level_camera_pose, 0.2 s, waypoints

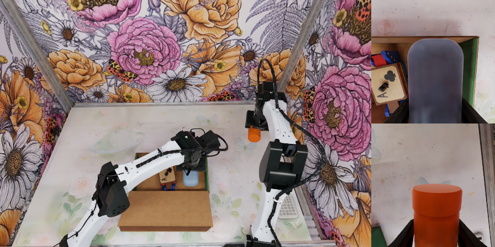R 298 740 584, 6 96 27, 98 -1 -20, 53. L 18 773 417, 1 95 30, 100 -1 -1, 60. Camera 897, 0 77 63, 100 0 0
R575685396506596527598499480053 L504693354501595530600499499060

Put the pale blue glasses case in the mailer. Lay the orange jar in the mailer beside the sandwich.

R575685397506596528598500480042 L504692355497594534600502501049
